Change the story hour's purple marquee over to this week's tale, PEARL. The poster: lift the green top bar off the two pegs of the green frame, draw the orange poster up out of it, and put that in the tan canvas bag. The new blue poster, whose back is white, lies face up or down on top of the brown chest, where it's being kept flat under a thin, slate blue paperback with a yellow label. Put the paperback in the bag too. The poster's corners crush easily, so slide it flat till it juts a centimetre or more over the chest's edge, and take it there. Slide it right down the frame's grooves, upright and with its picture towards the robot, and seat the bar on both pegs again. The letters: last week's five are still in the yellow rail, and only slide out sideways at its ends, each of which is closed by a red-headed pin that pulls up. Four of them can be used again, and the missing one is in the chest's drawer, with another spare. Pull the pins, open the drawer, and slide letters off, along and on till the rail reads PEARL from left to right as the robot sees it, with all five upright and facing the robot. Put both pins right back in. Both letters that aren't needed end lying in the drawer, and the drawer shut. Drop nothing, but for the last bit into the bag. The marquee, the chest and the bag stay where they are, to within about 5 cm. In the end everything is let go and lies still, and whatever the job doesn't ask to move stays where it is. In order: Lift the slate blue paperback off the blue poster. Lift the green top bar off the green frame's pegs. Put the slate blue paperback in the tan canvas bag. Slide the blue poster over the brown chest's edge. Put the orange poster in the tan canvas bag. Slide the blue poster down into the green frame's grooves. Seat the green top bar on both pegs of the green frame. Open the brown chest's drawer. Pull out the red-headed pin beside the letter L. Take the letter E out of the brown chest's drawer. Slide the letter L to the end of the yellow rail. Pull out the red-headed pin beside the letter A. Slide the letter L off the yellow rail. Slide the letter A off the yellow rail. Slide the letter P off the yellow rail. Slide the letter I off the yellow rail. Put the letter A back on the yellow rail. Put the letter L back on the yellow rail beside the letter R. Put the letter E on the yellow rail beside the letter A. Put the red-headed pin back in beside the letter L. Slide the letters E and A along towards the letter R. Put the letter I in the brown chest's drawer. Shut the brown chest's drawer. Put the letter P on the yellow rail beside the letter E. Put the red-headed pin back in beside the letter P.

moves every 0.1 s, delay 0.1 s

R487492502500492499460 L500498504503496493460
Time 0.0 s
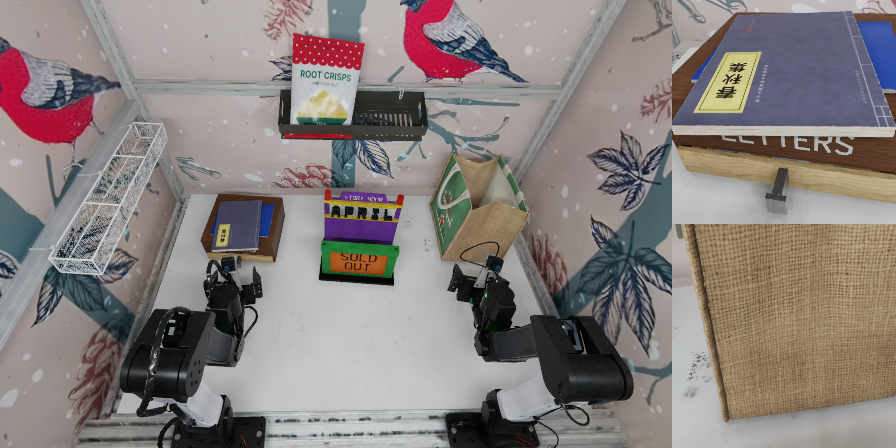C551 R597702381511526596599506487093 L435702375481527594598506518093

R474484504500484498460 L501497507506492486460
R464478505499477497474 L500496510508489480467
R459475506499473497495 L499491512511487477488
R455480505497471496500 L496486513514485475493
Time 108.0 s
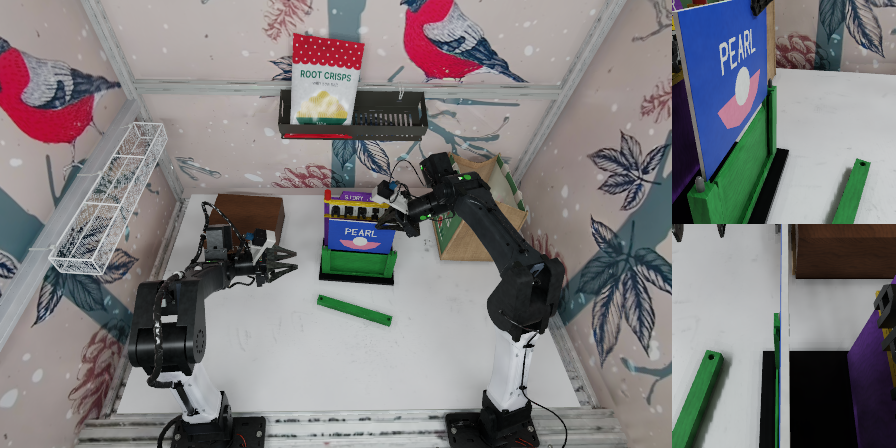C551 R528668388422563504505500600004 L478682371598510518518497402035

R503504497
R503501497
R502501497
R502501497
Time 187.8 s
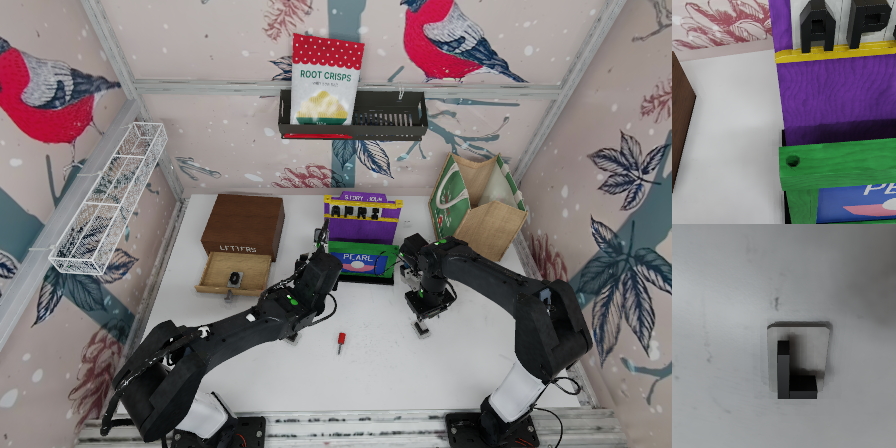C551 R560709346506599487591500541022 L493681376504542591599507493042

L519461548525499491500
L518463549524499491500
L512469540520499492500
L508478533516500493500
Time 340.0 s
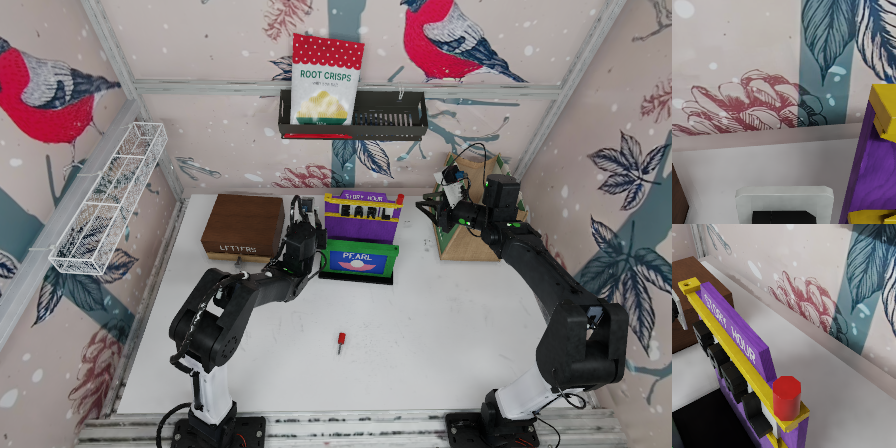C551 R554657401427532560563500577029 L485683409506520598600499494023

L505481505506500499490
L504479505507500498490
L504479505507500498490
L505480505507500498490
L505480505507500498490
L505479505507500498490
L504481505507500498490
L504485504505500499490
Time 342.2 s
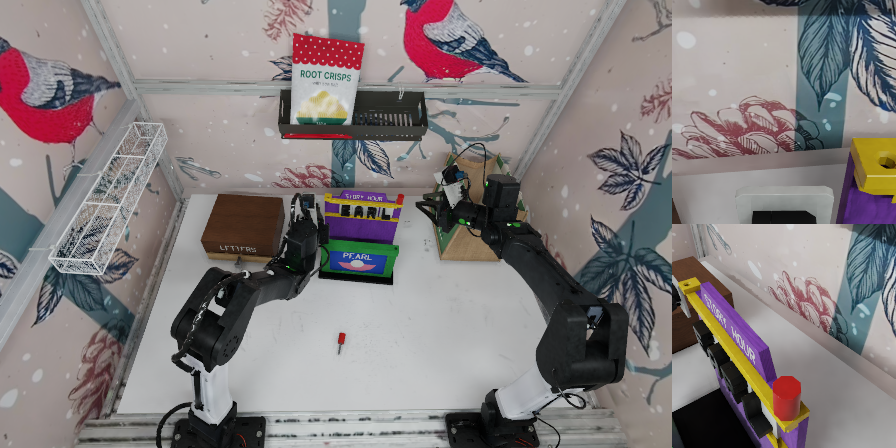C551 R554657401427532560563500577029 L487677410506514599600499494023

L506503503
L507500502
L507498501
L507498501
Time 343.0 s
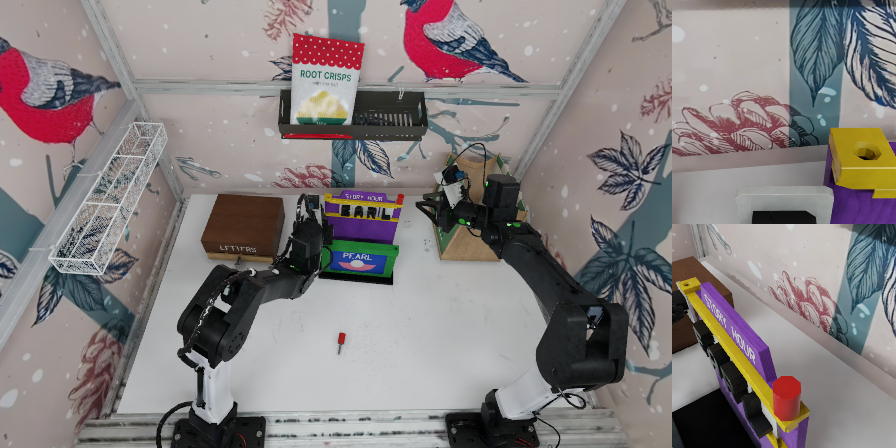C551 R554657401427532560563500577029 L490679411507515599600499493023

L503498500
L502499501
L502499501
L502499501
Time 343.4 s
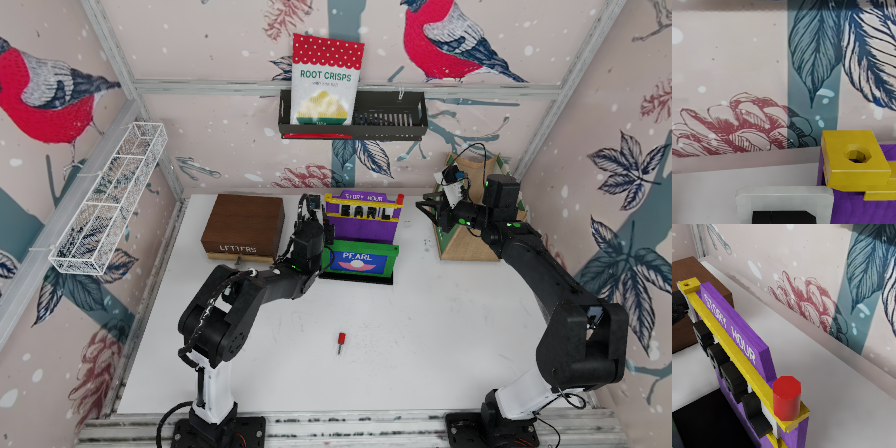C551 R554657401427532560563500577029 L490679411507514599600499494023

hold
hold
hold
hold
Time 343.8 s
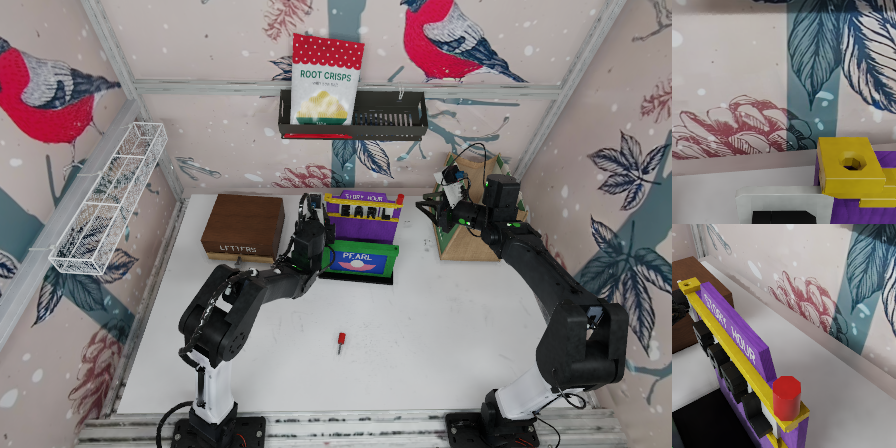C551 R554657401427532560563500577029 L491678411506514599600499494023

hold
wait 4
L501499501
L502500502
L504500502
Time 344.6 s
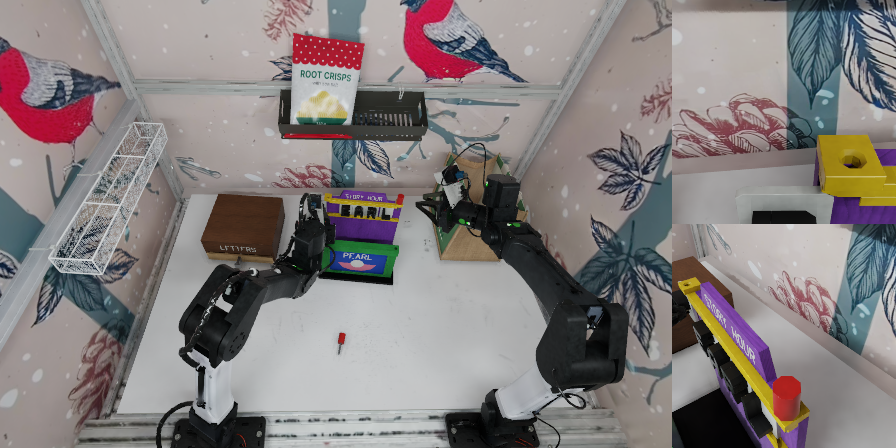C551 R554657401427532560563500577029 L491679411506514599600499494023

L504501501
L505501501
L505501501
L506500501
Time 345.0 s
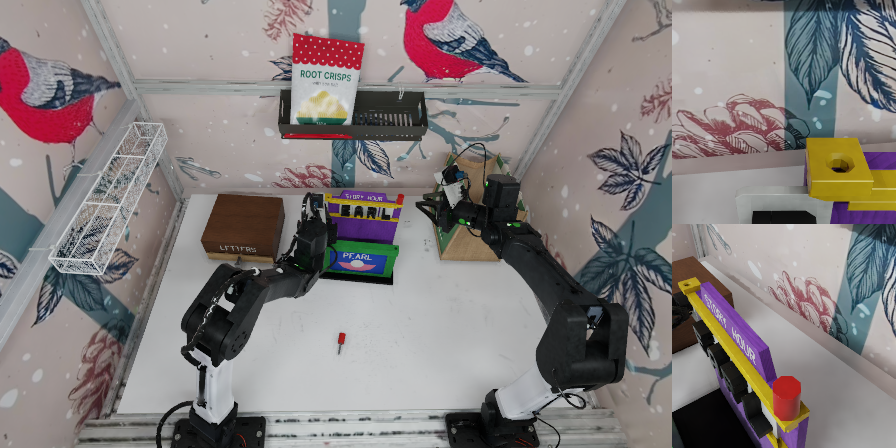C551 R554657401427532560563500577029 L492679412506515599600500494023

L507500501
L508500500
L510500500
L510500500
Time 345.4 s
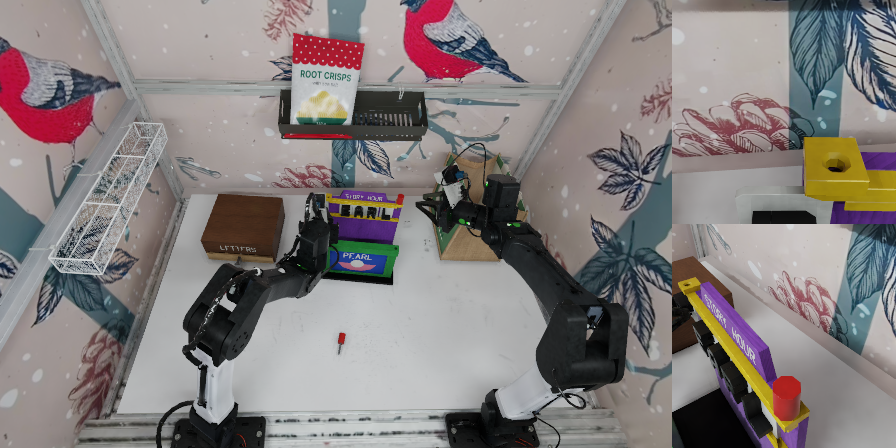C551 R554657401427532560563500577029 L492679412503515599600500497023

L509500500
L506500500
L504499501500502500490
L503500501
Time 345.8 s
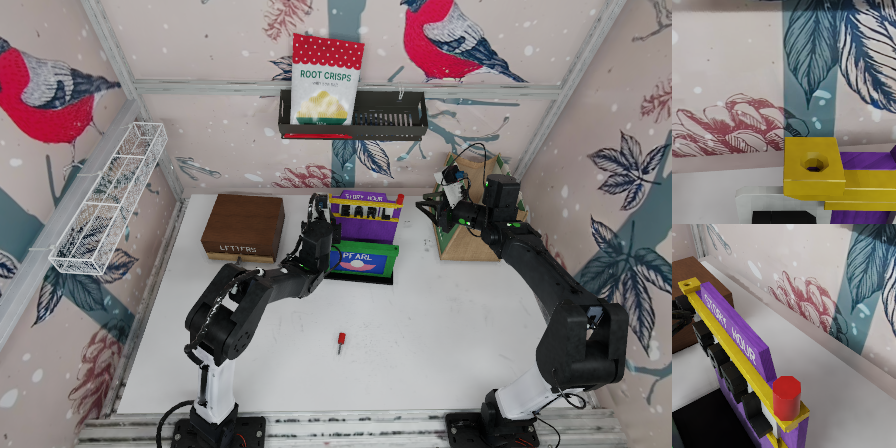C551 R554657401427532560563500577029 L494679412504515599600500496023

L503500501
L503499500
L503500500
L503500500
L503500500
L503500500
L502499500
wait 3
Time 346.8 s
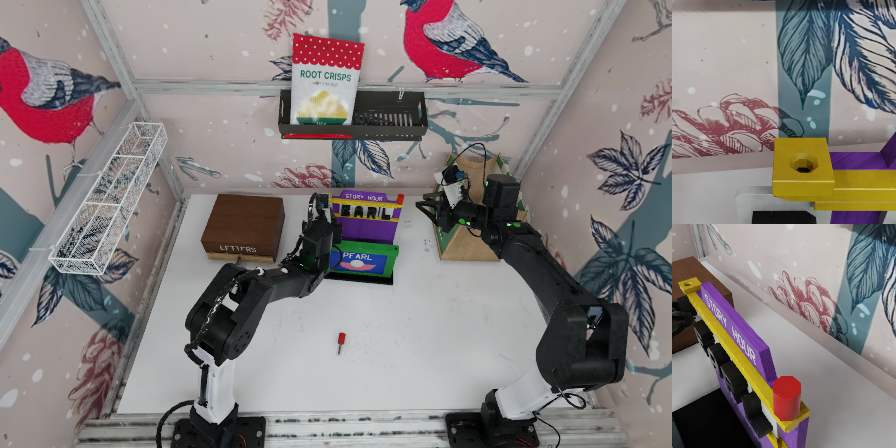C551 R554657401427532560563500577029 L495679412506515599600500494023

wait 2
L498500500
L498500500
L501500500500499500509
L503500500
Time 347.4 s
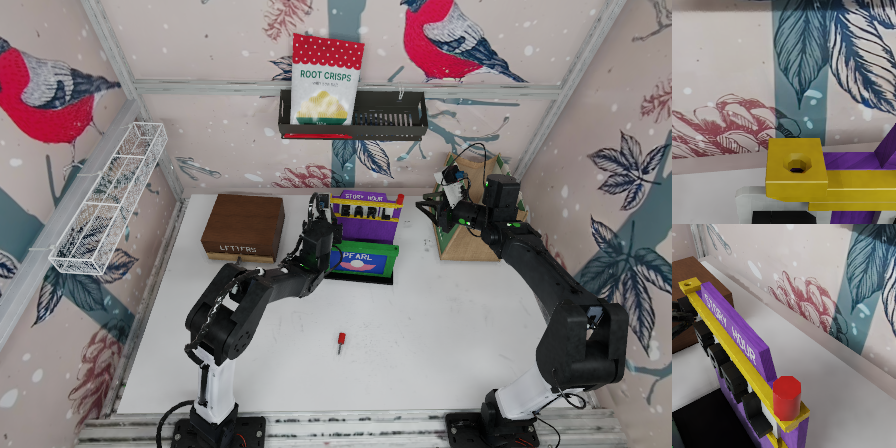C551 R554657401427532560563500577029 L495679412507515599600500493023

L506500499
L508500499501500500500
L507500499
L506500499500500500500
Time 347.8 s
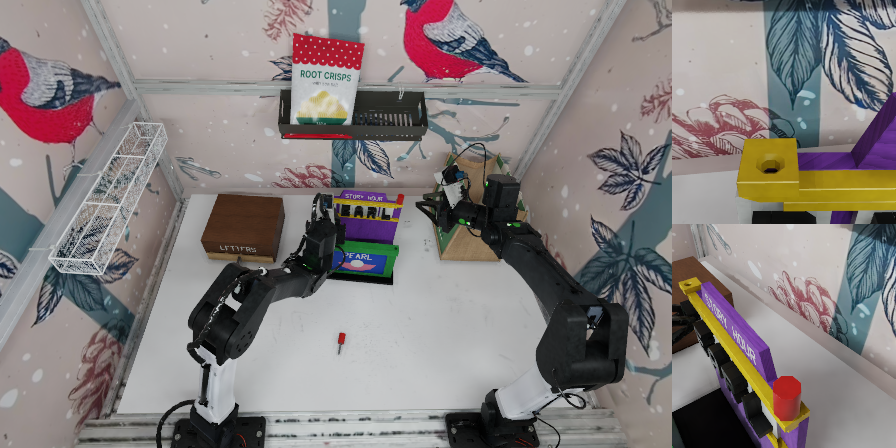C551 R554657401427532560563500577029 L498679412507515599600500493024

L503500499
L503500499
L502500499
hold
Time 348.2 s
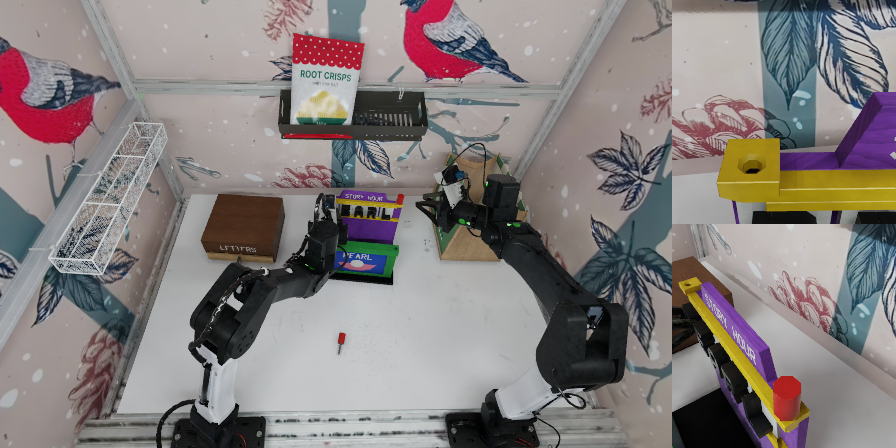C551 R554657401427532560563500577029 L499679411508514599600500492024

L499500500500500500514
L498500500500500500507
hold
L498501500
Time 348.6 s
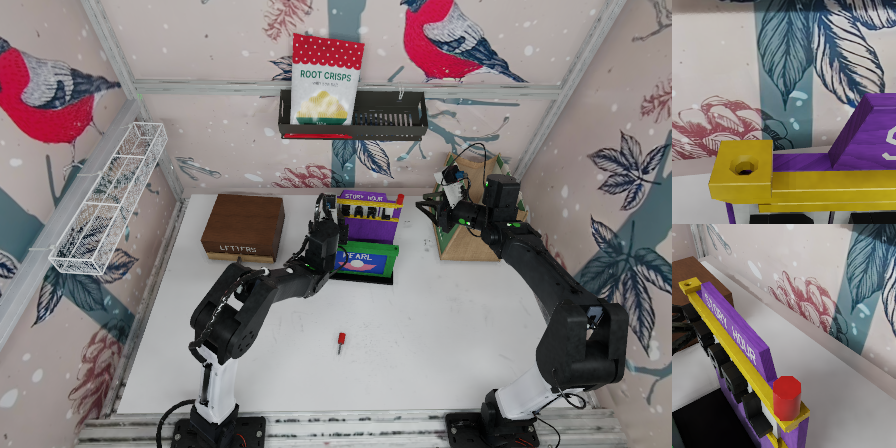C551 R554657401427532560563500577029 L500679411509514599600500491033

L498501500
L497501500
L497501500
L501500499
L504500499
L505501499
L507501499
L509500499
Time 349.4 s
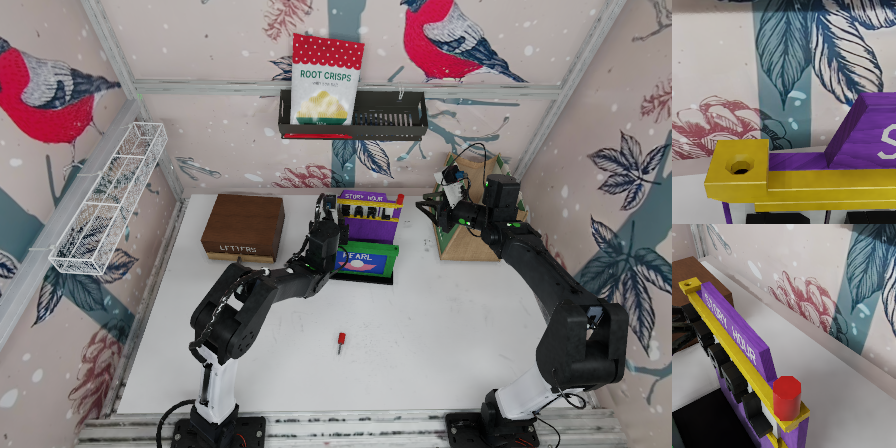C551 R554657401427532560563500577029 L500679411509514599600500491031

L509500500
L508500500
L508501500
L506502500
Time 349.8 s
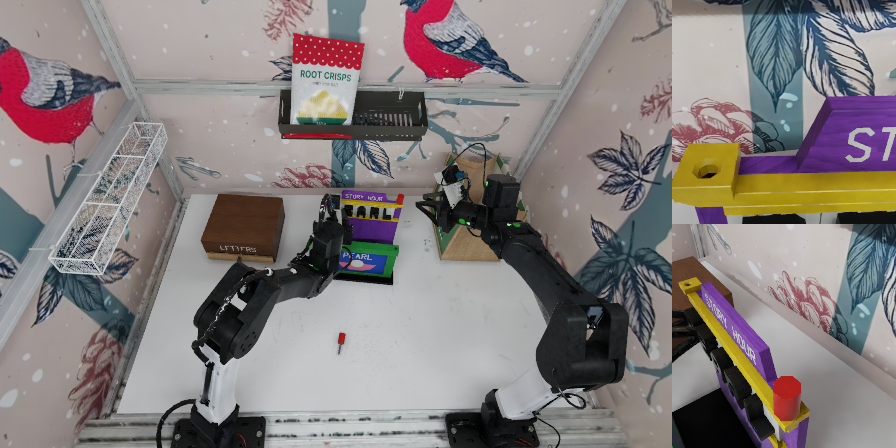C551 R554657401427532560563500577029 L503678411510514599600499490031

L504502500
L501503500
L501503500
L501503500
L501503500
L501503500
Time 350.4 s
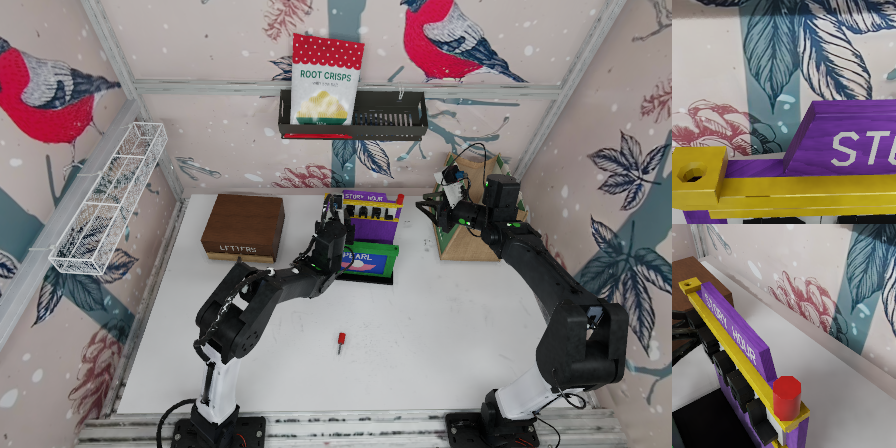C551 R554657401427532560563500577029 L504678411509513599600500491031

L501502499
L500502499
hold
hold
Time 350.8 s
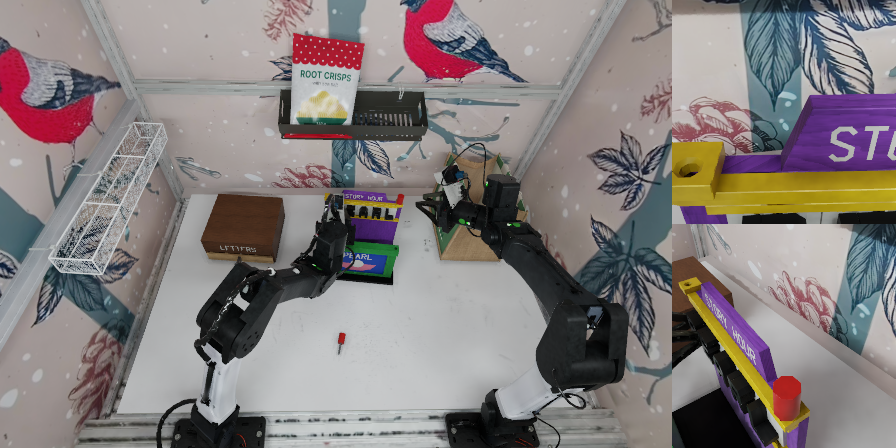C551 R554657401427532560563500577029 L504679411509514599600500491031

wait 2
L497495488501501499500
L494491476502501499500
L493494462498501500508
L493488454495500500508
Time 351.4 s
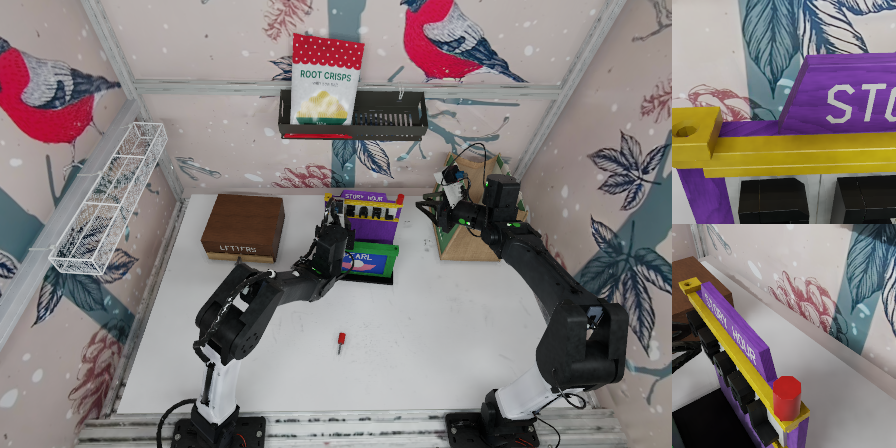C551 R554657401427532560563500577029 L504682407509518598600501490033

L493483460495499499505
L494488466490498500500
L494500470485498501500
L494513469479499504500
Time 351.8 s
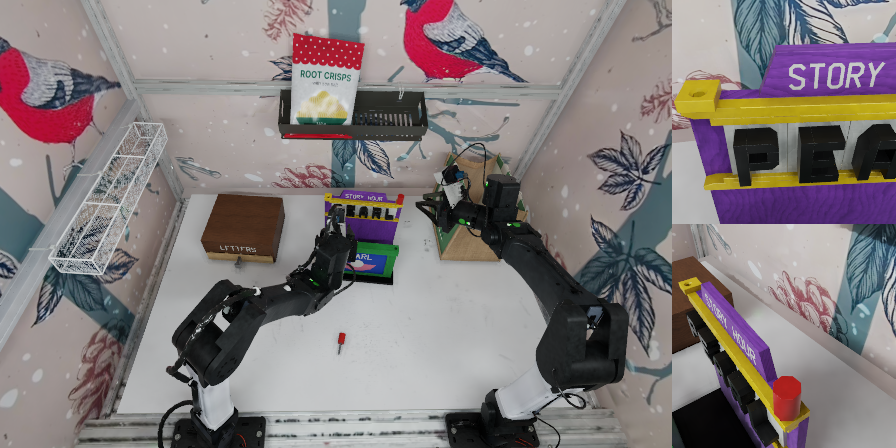C551 R554657401427532560563500577029 L505678396511523597599500488038

L496515466477500504500
L495513465476499504500
L495513463475499504500
L494515460474500505500
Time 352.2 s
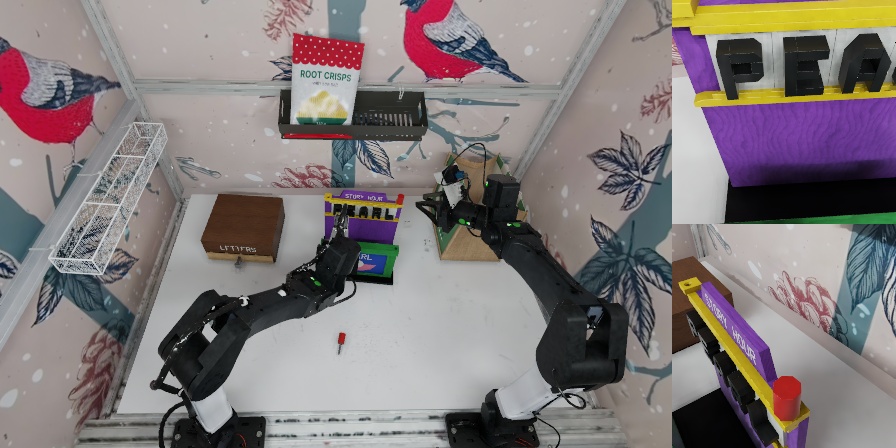C551 R554657401427532560563500577029 L506683386510544589599501488038

L494518458472500505500
L493519456471500505500
L493519455470500505500
L493520456470500506500
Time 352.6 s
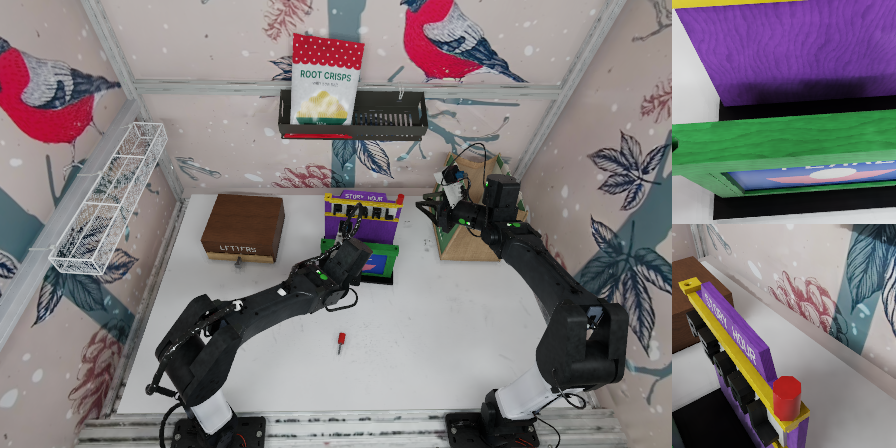C551 R554657401427532560563500577029 L507688376508566575599502487038

L493523456469500506500
L493527457468500507500
L492531456466501508500
L491530457466501508500
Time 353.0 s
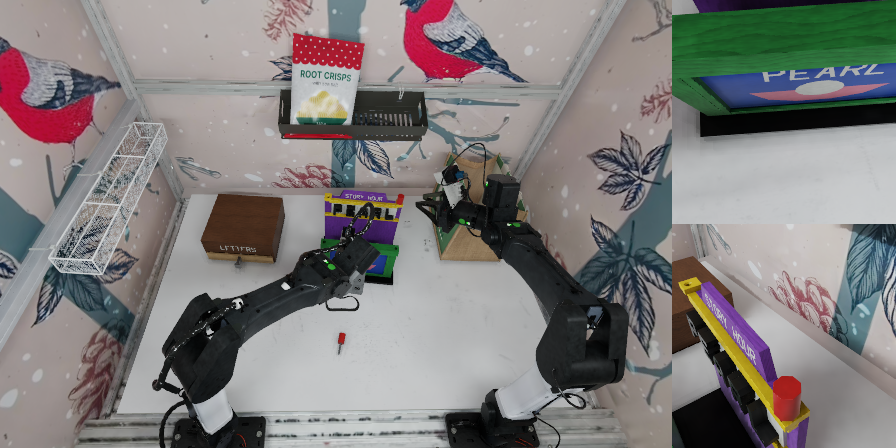C551 R554657401427532560563500577029 L508692366507583555599501486038

L491527458467500508500
L491524460467500508500
L491521460467500507500
L491519461467501507500
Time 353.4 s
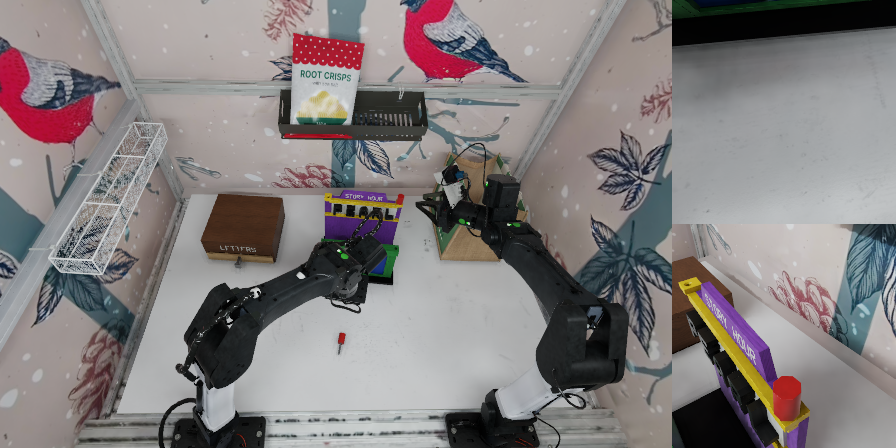C551 R554657401427532560563500577029 L510699357503596528599502485038

L491517461467501507500
L490516463469501507500
L489514465471501507500
L488510468475501506500
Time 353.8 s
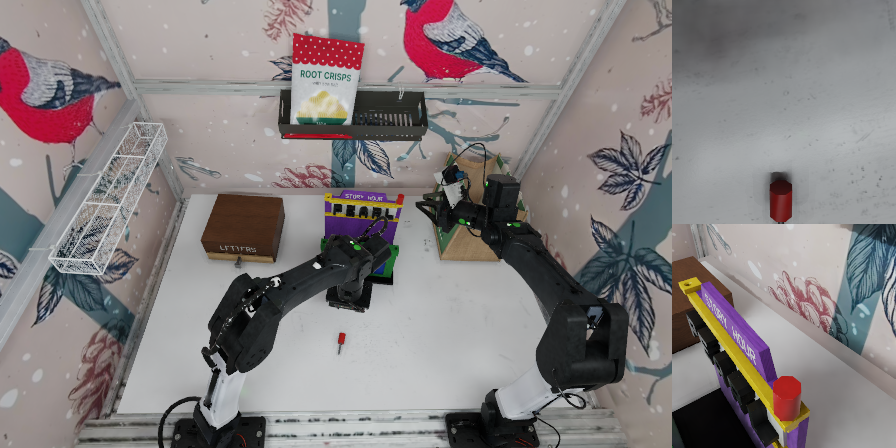C551 R554657401427532560563500577029 L511705349499600501599501484038

L489506472478501505500
L489503476481501505500
L490502479483501504500
L490503480484501504500
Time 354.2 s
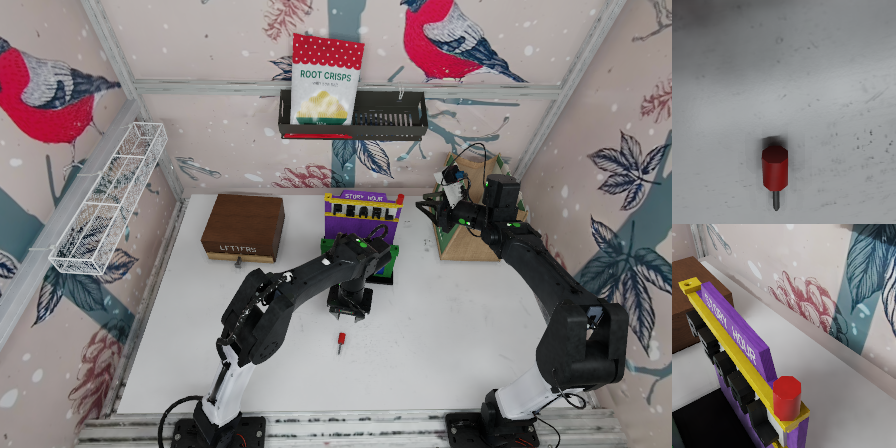C551 R554657401427532560563500577029 L511708344497599485599501483038

L489503481484501504500
L490502483486501504500
L490500486489500504500
L489497488491500503500
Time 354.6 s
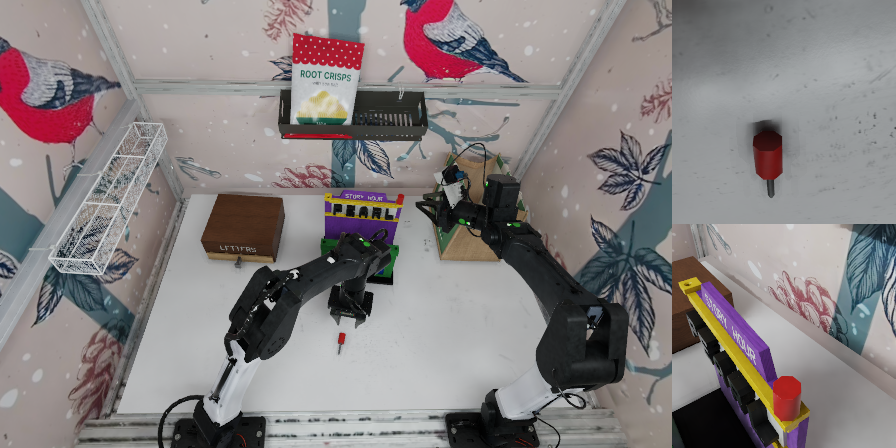C551 R554657401427532560563500577029 L511710341495597475598500482038

L490495489493500503500
L490495490494500503500
L490495491495500503500
L490496491495500503500
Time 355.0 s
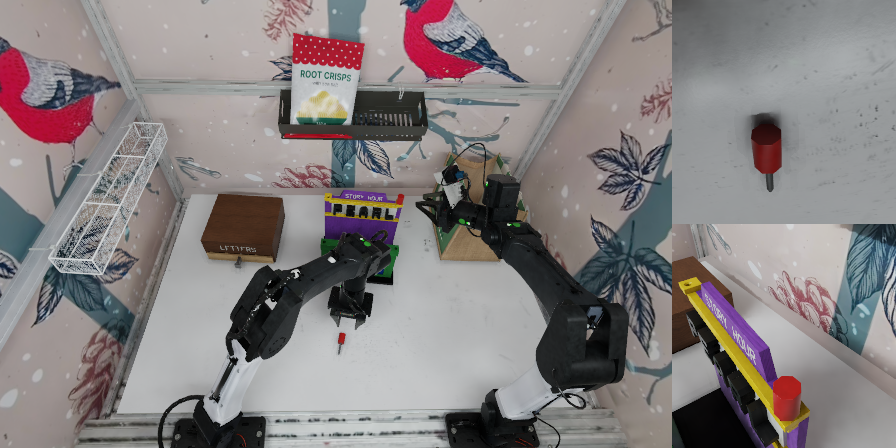C551 R554657401427532560563500577029 L511709340495596474598500483038

L490496492495500503500
L490496491495500503500
L490496492495500503500
L491496492495500502500
L493497495496500501500
L496498497
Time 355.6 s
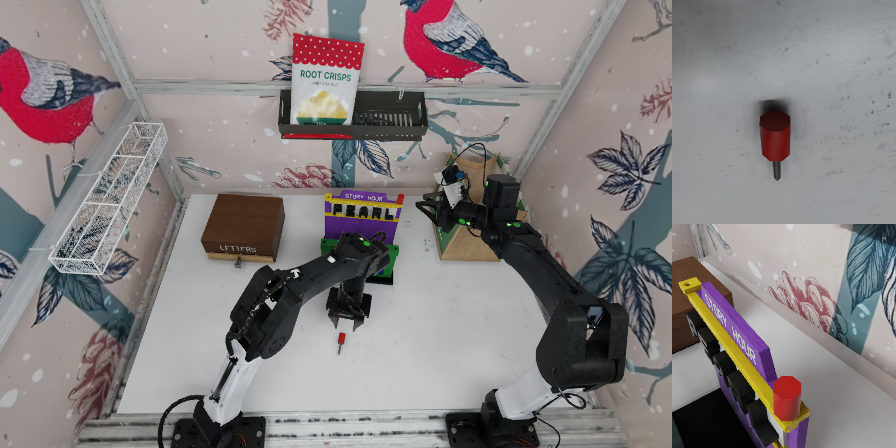C551 R554657401427532560563500577029 L510709338493595470598501483038

L498499498
hold
hold
hold
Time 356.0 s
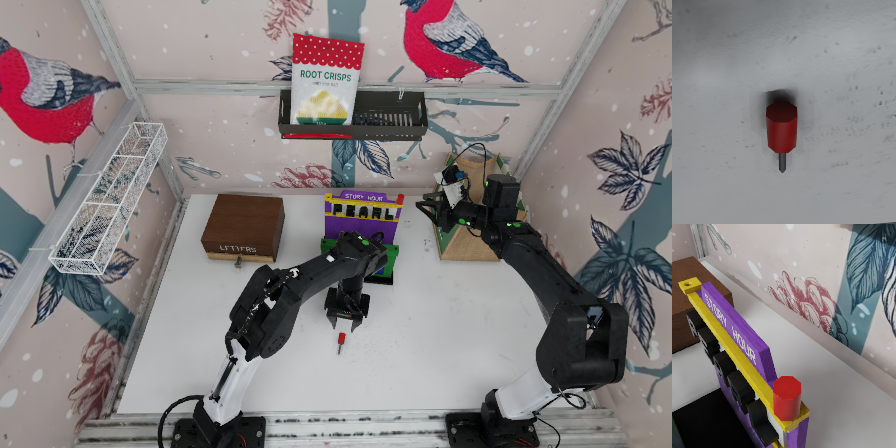C551 R554657401427532560563500577029 L509708338493595469598501483038

L499513500
L498524499500500501500
L498525500
L502525504
L504526506503499498500
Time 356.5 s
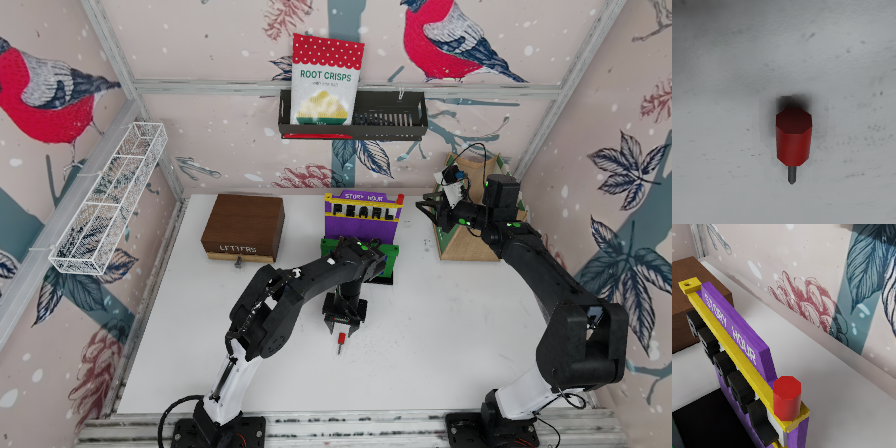C551 R554657401427532560563500577029 L507713336492594467598503482038

L503527505
L502525505
L504522506
L503520506
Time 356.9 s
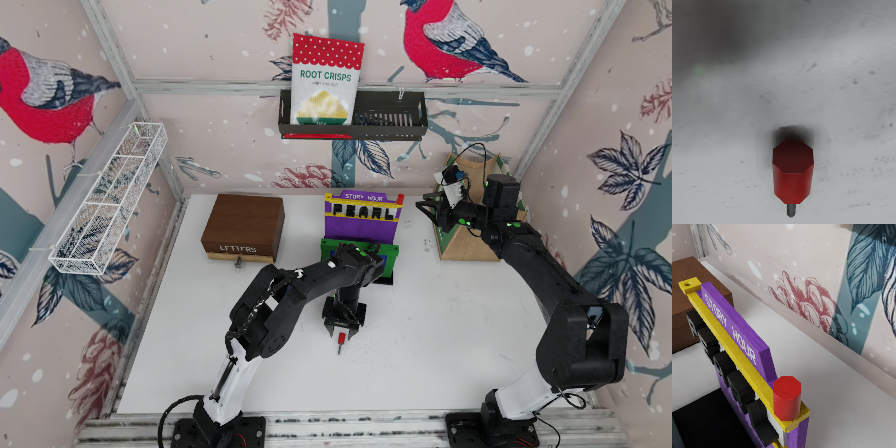C551 R554657401427532560563500577029 L507718336493594468598502483038

L502519505
L501519504
L501519503
L501518503
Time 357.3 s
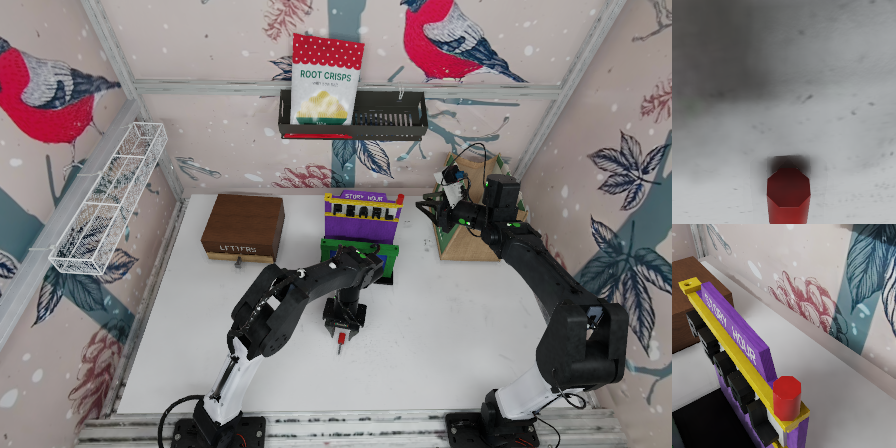C551 R554657401427532560563500577029 L508721337494595469598501483038

L501515503
L501512503
L501510503
L501509503
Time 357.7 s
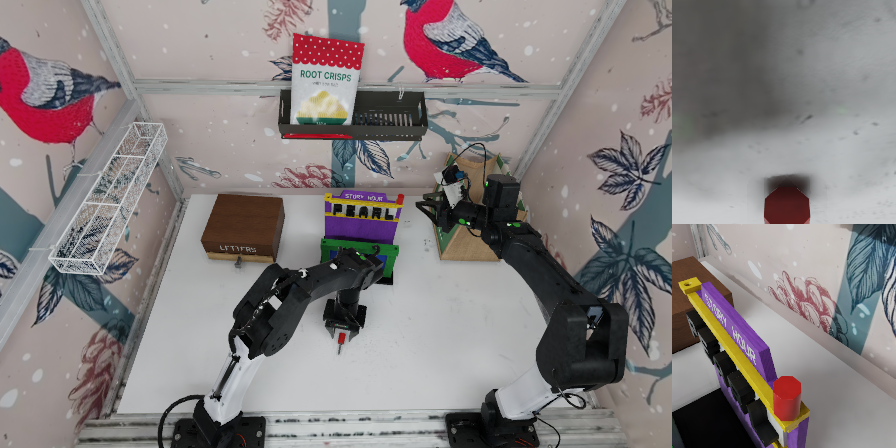C551 R554657401427532560563500577029 L508722337494595469598501483038

L501508503
L501507503
L501504502
L501501502
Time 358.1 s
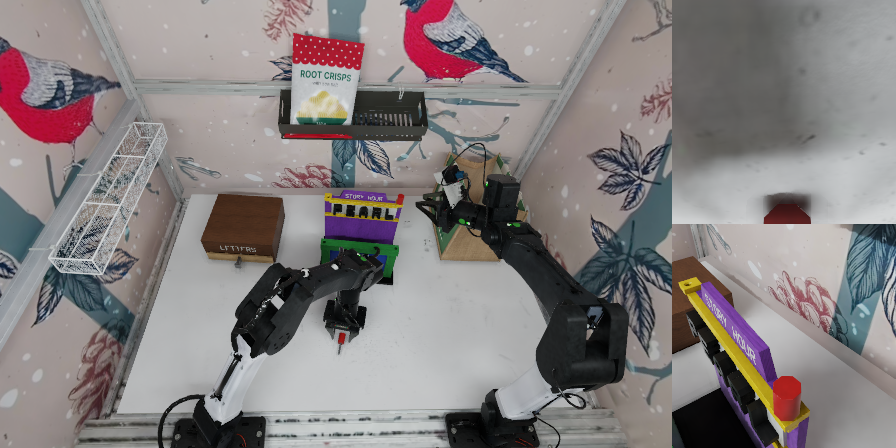C551 R554657401427532560563500577029 L508724337493595468598501483038

L500501502
L500501502
hold
hold
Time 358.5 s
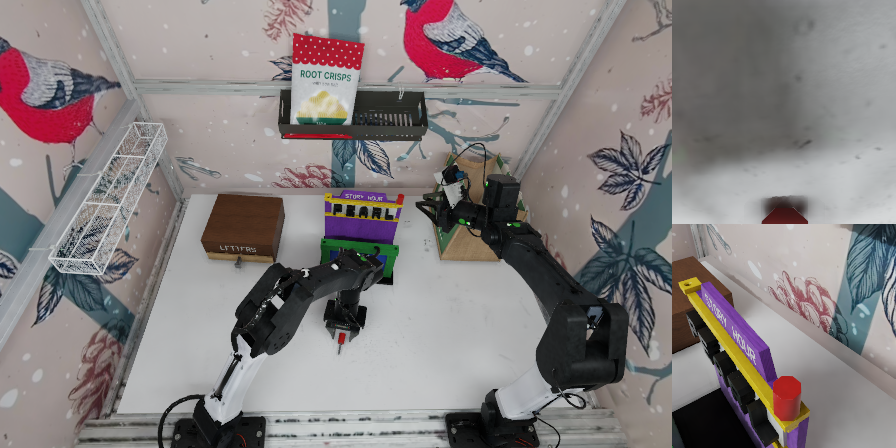C551 R554657401427532560563500577029 L508724338494595469599501483038

hold
L500501500500500500462
L500500500500500500462
L500500500500499500482
L500500500500500500485
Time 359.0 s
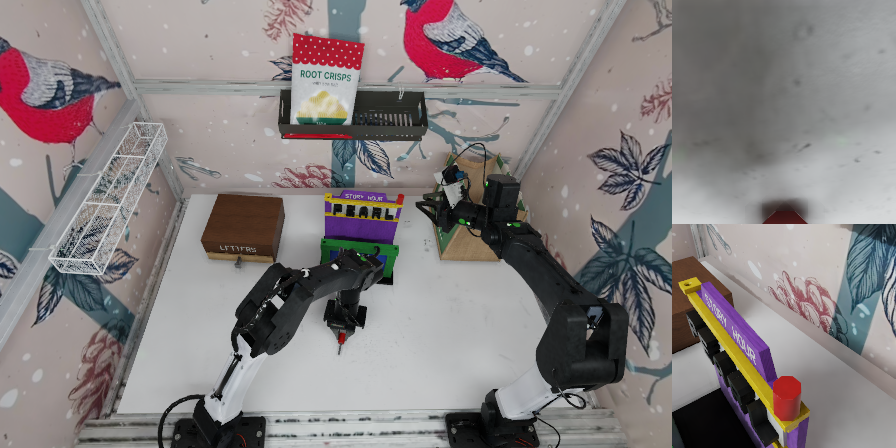C551 R554657401427532560563500577029 L508724338494595469599501483016

L500500500500500500485
L500500500500500500485
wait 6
L500485501501500499490
L501470502502500499490
L502456504503501498490
L502458504504501497490
L497453504508503495490
